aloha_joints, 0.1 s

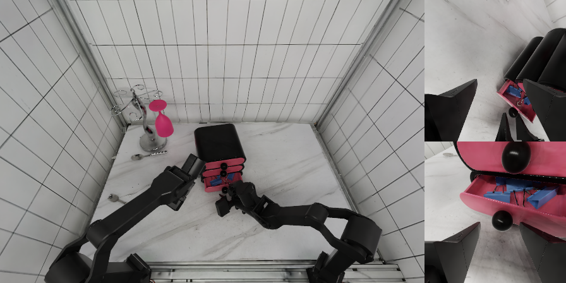R joints 47 102 37 28 6 15, 302 -4 38, 62 51 -59, 54 -83 -15, 57. L joints -35 82 58 -40 -18 -87, 303 153 135, 52 1 -85, 71 -55 43, 68. Camera -41 58 802, 64 0 -77, 0 -100 0
[-0.610, 1.426, 1.020, -0.706, -0.311, -1.527, 0.79, 0.827, 1.782, 0.644, 0.497, 0.105, 0.263, 0.66]

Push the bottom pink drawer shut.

[-0.610, 1.426, 1.020, -0.706, -0.311, -1.527, 0.79, 0.810, 1.804, 0.680, 0.487, 0.101, 0.248, 0.66]
